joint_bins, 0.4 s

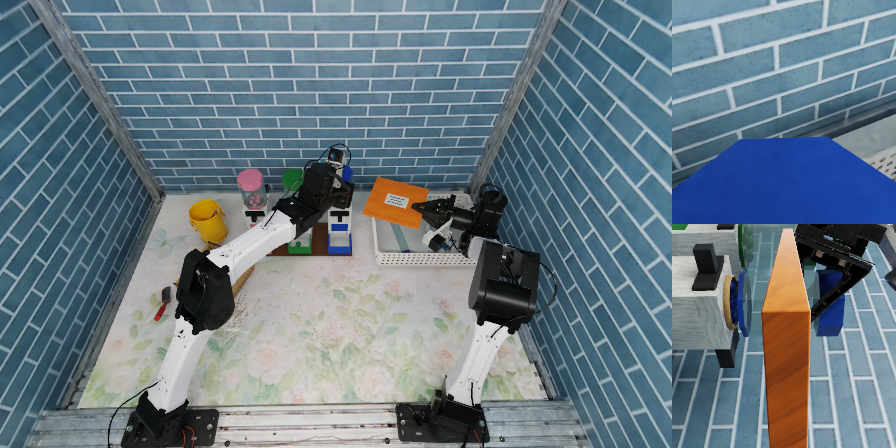R joints -19 118 72 48 -87 -88, 475 -285 217, 37 93 0, 0 0 100, 6. L joints -39 135 125 -12 -14 -5, 556 -82 233, 86 -36 -36, -39 -92 -1, 65. Camera -120 -62 867, 64 -1 -77, -1 -100 0

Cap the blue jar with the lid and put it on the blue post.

128 129 129 129 126 128 0 128 127 121 133 127 129 113
